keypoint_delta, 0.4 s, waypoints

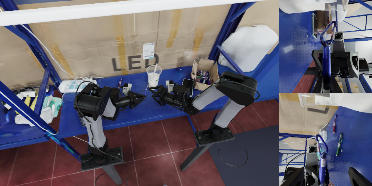R 73 700 551, -81 21 54, 28 96 4, 75. L 17 705 521, 93 10 34, 13 -99 -7, 12. Camera 815, 0 79 62, 100 1 0

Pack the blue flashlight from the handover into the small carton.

R478491505508465500489477511 L501486502498499503502475505
